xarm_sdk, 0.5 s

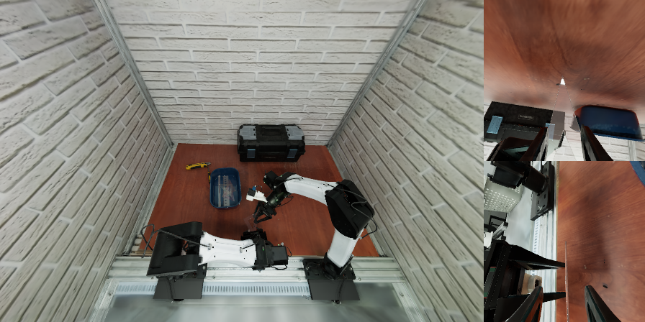R 181 -6 102, -53 66 -53, 70 -1 -71, 40. L 133 8 68, 67 0 -74, -14 98 -14, 35. Camera -48 65 799, 63 0 -78, 0 -100 1
right.set_servo_cartesian([181.2, -6.2, 102.3, -126.6, -27.6, 57.5])
right.set_gripper_position(385)
left.set_servo_cartesian([132.9, 8.5, 68.3, -169.6, 41.0, -164.7])
left.set_gripper_position(333)

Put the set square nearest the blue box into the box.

right.set_gripper_position(175)
left.set_servo_cartesian([133.1, 8.7, 68.1, -169.7, 41.0, -164.8])
left.set_gripper_position(277)
